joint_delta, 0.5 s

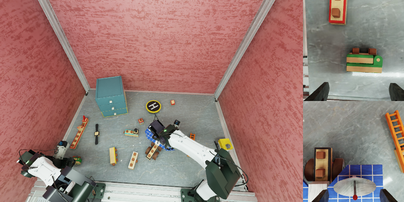R joints 45 91 67 -57 28 73, 272 -147 119, 41 -26 -87, -50 -87 2, 69. L joints 69 57 35 -58 22 67, 116 436 81, 38 1 -92, 0 -100 -1, 81. Camera -78 -48 896, 63 3 -77, 6 -100 1

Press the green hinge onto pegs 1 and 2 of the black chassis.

R513481535449504516499 L567492465502575582501
